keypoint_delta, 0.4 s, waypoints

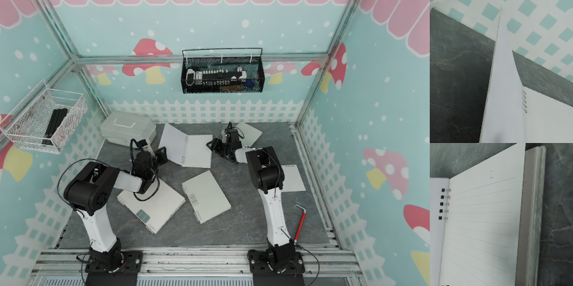R -20 848 670, -65 53 54, 65 76 3, 60. L -266 784 603, 16 27 95, 84 -55 1, 23. Camera 882, 0 77 64, 100 1 0

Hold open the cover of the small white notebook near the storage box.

R506501493497496499502503498 L507496498497504500504497501
